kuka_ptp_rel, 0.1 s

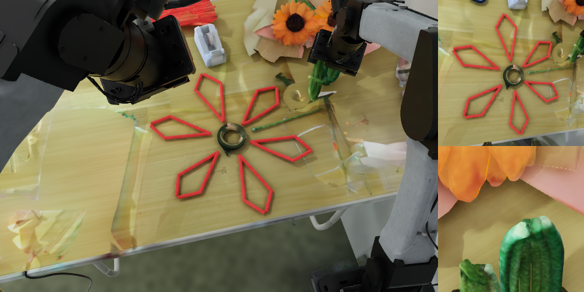R joints -7 122 90 -37 7 24, 480 -396 41, 34 -17 -93, -54 -84 -4, 61. L joints -50 113 139 -85 -8 -52, 304 -12 321, 44 -31 -84, 1 -94 34, 27. Camera -4 1 703, 44 -13 -89, -23 -97 3

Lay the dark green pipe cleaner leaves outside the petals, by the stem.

R: PTP_REL {A1 0.04, A2 0.09, A3 -0.36, A4 0.13, A5 -0.03, A6 0.06}
R: GRIP(58.0)
L: GRIP(27.9)
